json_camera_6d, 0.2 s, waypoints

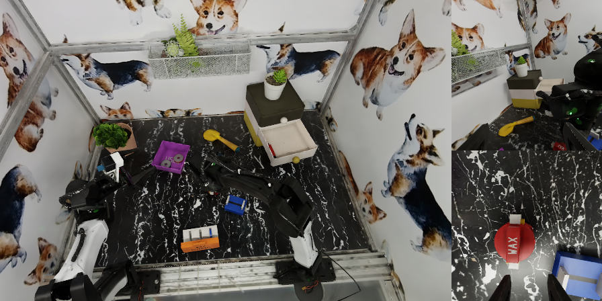R -34 138 947, 2 28 96, 99 12 -6, 37. L -246 28 735, 80 -57 20, 60 74 -30, 75. Camera 954, -1 -56 -83
{"right": {"position": [-0.034, 0.138, 0.947], "rotation": [0.131, -0.953, 0.272, 0.991, 0.120, -0.059], "gripper": 0.037}, "left": {"position": [-0.246, 0.028, 0.735], "rotation": [-0.026, -0.361, -0.932, 0.604, 0.738, -0.302], "gripper": 0.075}}

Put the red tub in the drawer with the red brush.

{"right": {"position": [-0.055, 0.128, 0.957], "rotation": [0.168, -0.965, 0.202, 0.981, 0.145, -0.126], "gripper": 0.035}, "left": {"position": [-0.246, 0.028, 0.734], "rotation": [-0.024, -0.360, -0.933, 0.604, 0.738, -0.300], "gripper": 0.076}}
